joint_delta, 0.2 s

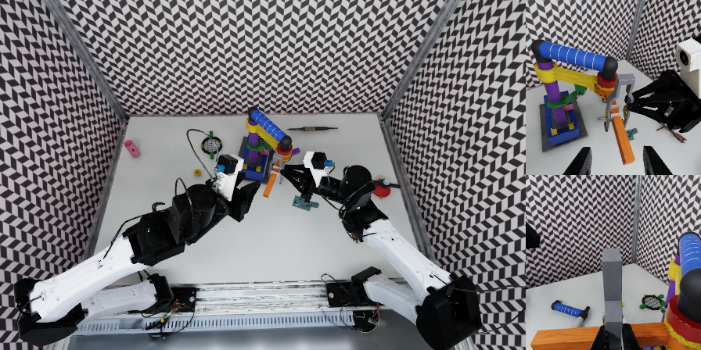R joints 23 62 38 24 -41 0, 279 -66 310, 44 90 -1, 90 -44 0, 11. L joints -61 59 67 -26 -20 -15, 217 33 368, 72 -62 -30, -61 -78 15, 42. Camera -92 19 943, 49 -3 -87, -3 -100 2

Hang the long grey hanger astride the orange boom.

R501522474563501500489 L500500500500500500501
